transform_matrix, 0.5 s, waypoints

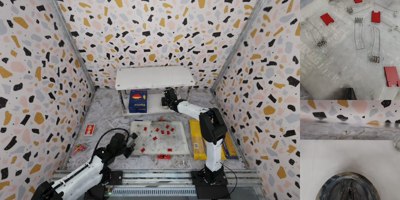R 517 -90 126, 77 6 -63, 9 -100 2, 5. L 179 147 59, 47 -55 -69, -75 -66 1, 0. Camera -127 57 864, 65 -2 -76, -1 -100 1
right matrix: 0.628 0.086 0.774 0.517 0.067 -0.996 0.056 -0.090 0.776 0.017 -0.631 0.126; gripper: 0.005
left matrix: 0.455 -0.755 0.473 0.179 -0.517 -0.656 -0.550 0.147 0.725 0.006 -0.689 0.059; gripper: 0.000

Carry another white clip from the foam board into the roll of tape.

right matrix: 0.611 0.085 0.787 0.518 0.059 -0.996 0.062 -0.090 0.789 0.009 -0.614 0.127; gripper: 0.000
left matrix: 0.463 -0.750 0.472 0.178 -0.522 -0.661 -0.539 0.148 0.716 0.003 -0.698 0.057
